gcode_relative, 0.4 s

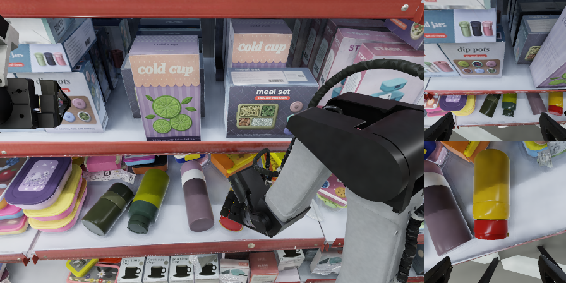R 292 -105 143, 55 5 -84, -31 -91 -26, 93. L 269 270 514, 83 -1 -55, -2 -100 0, 93. Camera -86 3 757, 73 -3 -68, -3 -100 1

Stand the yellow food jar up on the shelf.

T1 G91 G1 X18.0 Y2.9 Z-13.9 A0.3 B0.6 C0.0 S93.2
